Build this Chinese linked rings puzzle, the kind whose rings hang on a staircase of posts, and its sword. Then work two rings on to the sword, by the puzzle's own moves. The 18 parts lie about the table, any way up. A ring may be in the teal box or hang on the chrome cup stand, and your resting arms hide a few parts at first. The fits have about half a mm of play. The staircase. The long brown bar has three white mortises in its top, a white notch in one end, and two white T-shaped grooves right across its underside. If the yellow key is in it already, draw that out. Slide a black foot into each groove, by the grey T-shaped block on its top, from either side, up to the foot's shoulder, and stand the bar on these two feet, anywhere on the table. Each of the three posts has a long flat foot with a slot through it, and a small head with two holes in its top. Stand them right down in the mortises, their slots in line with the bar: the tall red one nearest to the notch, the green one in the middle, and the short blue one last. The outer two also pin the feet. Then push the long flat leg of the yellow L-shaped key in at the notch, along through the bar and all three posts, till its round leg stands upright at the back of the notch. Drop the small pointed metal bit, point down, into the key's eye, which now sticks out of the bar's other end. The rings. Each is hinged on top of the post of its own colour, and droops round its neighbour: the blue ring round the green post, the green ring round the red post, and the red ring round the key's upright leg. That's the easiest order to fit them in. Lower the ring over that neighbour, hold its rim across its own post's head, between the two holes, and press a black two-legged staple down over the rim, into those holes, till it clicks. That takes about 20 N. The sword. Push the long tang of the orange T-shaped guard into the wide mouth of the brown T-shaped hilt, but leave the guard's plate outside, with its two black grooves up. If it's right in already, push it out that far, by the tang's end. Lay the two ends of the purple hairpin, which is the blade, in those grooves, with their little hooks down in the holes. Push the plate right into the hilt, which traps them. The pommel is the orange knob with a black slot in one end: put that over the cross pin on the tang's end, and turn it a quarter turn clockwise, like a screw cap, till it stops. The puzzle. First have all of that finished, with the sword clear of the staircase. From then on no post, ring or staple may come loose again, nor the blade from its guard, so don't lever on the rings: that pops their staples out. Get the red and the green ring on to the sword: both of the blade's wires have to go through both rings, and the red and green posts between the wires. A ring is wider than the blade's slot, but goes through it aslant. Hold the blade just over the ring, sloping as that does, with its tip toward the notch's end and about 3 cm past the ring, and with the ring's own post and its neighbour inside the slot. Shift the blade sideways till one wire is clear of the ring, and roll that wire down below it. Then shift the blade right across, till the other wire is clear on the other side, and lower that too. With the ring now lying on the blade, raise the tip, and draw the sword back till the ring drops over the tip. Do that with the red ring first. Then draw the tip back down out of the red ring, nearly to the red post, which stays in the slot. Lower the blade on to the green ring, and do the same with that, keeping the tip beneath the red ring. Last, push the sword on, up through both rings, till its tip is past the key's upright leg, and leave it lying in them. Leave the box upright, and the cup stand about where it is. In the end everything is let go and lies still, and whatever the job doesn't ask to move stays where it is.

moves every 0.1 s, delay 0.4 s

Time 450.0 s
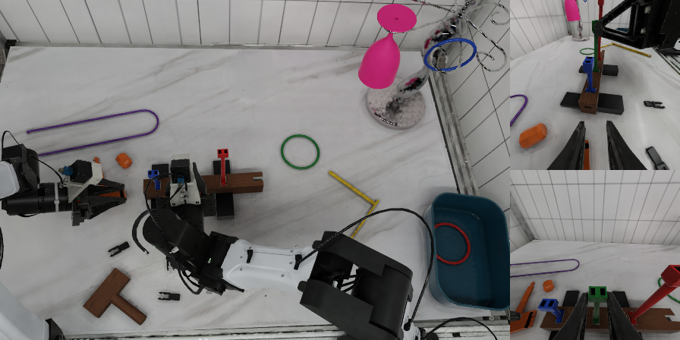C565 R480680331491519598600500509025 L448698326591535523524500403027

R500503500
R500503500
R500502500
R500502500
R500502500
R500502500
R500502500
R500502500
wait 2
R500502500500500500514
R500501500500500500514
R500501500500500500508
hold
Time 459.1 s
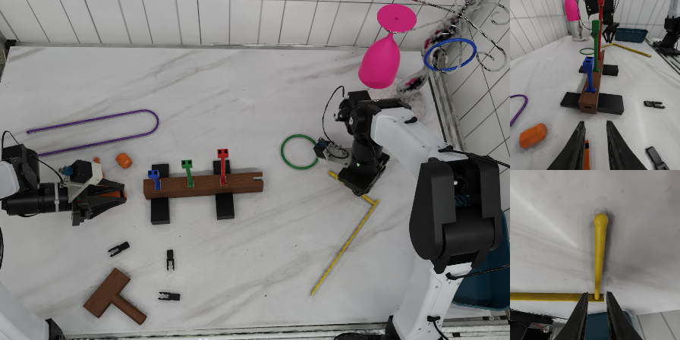C565 R574708334520597486563498578024 L448698326591535523524500403027

hold
hold
hold
R499497501
R500497501
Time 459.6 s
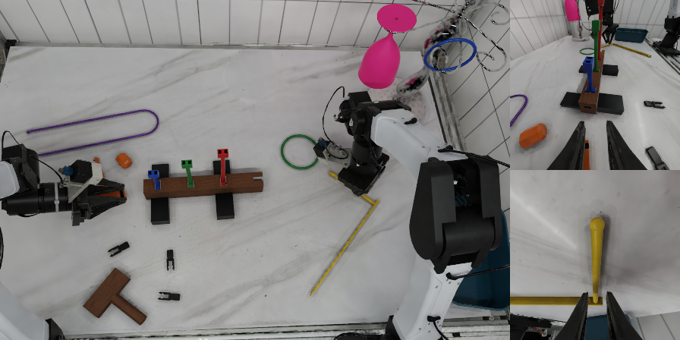C565 R574709335520597487563497578024 L448698326591535523524500403027

R500497500
R500497500
R500496500
R500497501
R500498501
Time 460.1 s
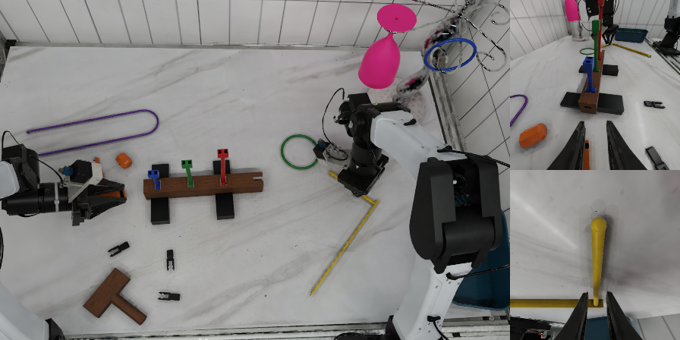C565 R574710334520597488563497578024 L448698326591535523524500403027

hold
hold
R500503500
R500505500498500499500
R500508500
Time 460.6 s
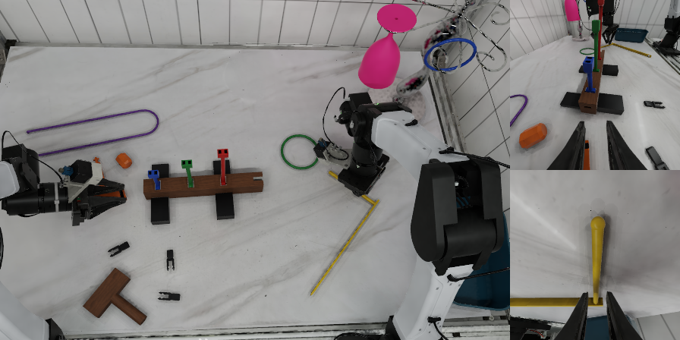C565 R574709334520597488563496578024 L448698326591535523524500403027

R500510500496500499500
R499510500496500500500
R499510499497500500500
R500510498496500500500
R500510498497500499500
R500510498497500499500
R500510498497500499500
R500509498497500500500
R499506499
R499502501
hold
R499499502
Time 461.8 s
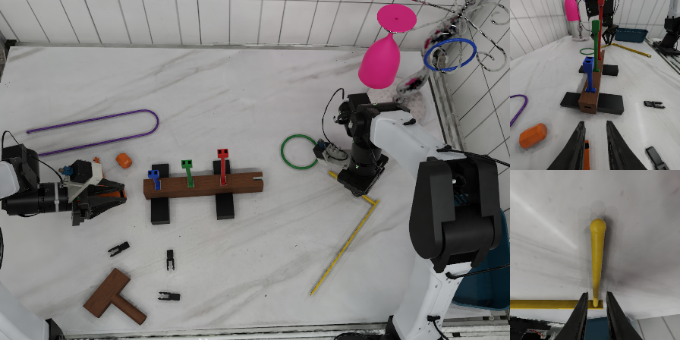C565 R574710334520597487563497578024 L448698326591535523524500403027

hold
hold
hold
hold
R500500500500500500476
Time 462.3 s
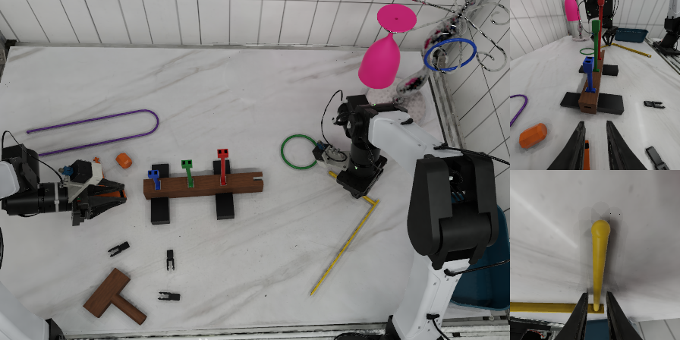C565 R574711334520597486563498578024 L448698326591535523524500403027

R500500499500500500476
R500500500500500500491
R500500500500500500493
R501500500500500500493
R500500500500500500493
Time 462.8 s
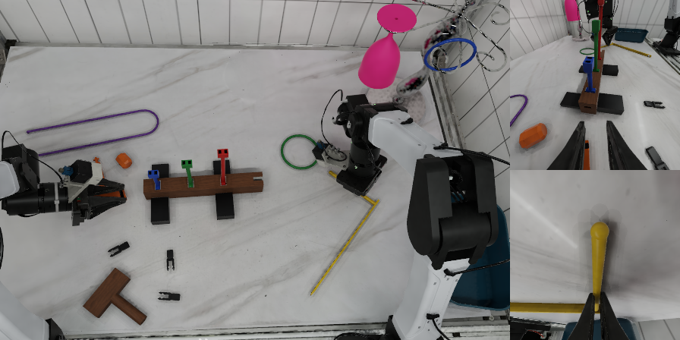C565 R574711335520597486563498578008 L448698326591535523524500403027

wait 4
R500485500 L501488496501499500500
R500470500 L502477492501497499500
R502461500504502502493 L503465488501496499500
R504458498508504504493 L504459487501495499500
R505463496512505506493 L505458483500493498500
R506469497515507508493 L507461477498492496500
R504480497514506508493 L507466477498491496500
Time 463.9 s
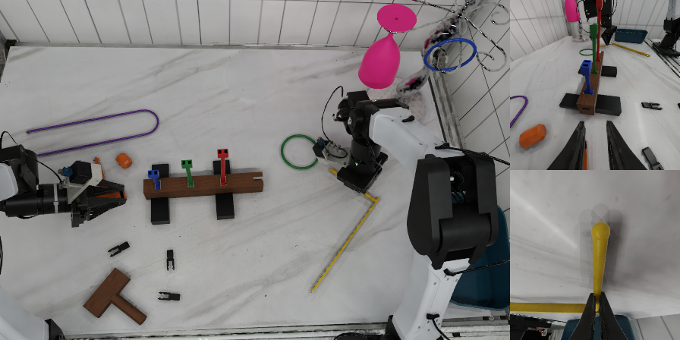C565 R574709336520597486563498578007 L448695325590536524525500403027

R502486502515506509493 L508468477500490495500
R501488506516506509493 L510470475500488495500
R500486508518507510493 L512470472501486494500
R499486508515505508493 L508476484501489495500
R499485509516505508493 L511479486501488495500
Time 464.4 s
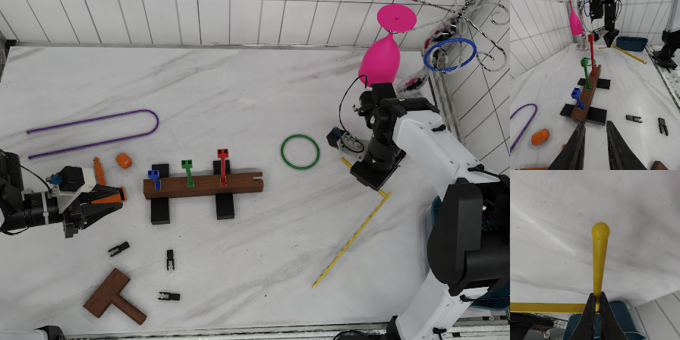C565 R577698335514599498567492573007 L451680316588535532533503406027

R499486510517506509493 L515483486499486495500
R501486508518507510493 L519485478499483495500
R502484510520507510493 L523480483503479496500
R501483513522507510493 L525483491502476495500
R500483514522507510493 L524490499499473493500
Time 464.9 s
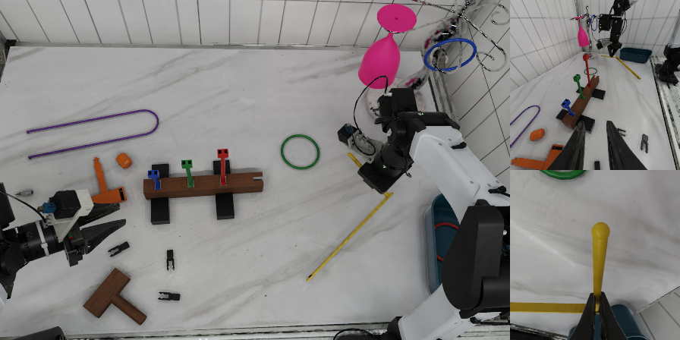C565 R579697335506599511573488568007 L456671305584530545546503411027

R500484514521506510493 L521495511498468492500
R500483515522506510493 L519495522501464492500
R500483515522506510493 L520493528504461491500
R499484514518505509493 L510487530506465491500
R499483516519505509493 L512482532508466488500
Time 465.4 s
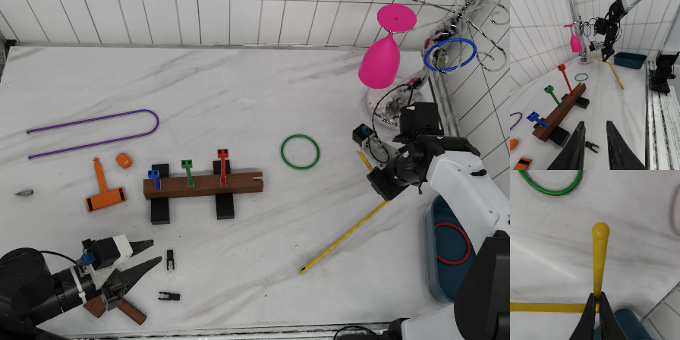C565 R581695334499597526579485559007 L473668289582527550550506414027

R500483516520505509493 L515475533510467484500
R501484514522506509493 L526477527511471483500
R500482514519504507493 L518474521509477482500
R500480516520504508493 L520467522510478478500
R500480517521505508493 L526460522510480475500
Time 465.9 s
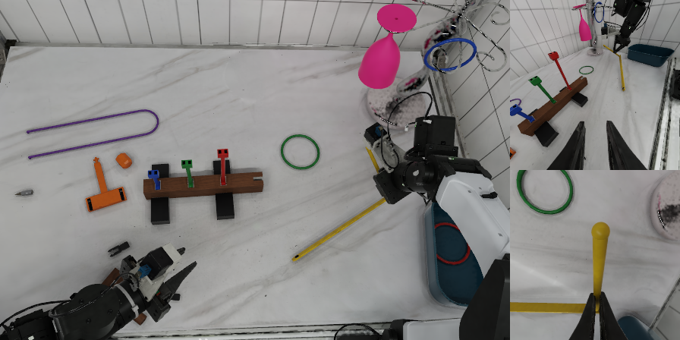C565 R582695335493591540585484551007 L485676290568534565567508426027

R502482515523506509493 L537469520509481478500
R501481514520504507493 L528473515507485481500
R502479517521504507493 L526472515507485479500
R504478519523505507493 L528473516507485478500
R504479517524506508493 L536486517506485482500
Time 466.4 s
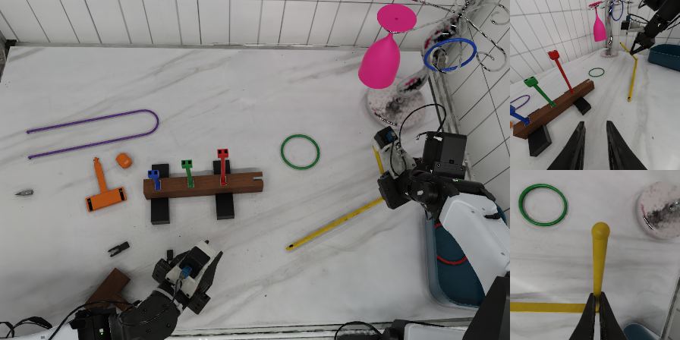C565 R584695335489584553589485543007 L495682295553530579580514441027

R503479515521504506493 L525487512505488484500
R504476517522504505493 L523487512505488484500
R505475518523505505493 L524490513505487484500
R505476516525506506493 L532499515504487486500
R504476515522504504493 L522498511504489488500
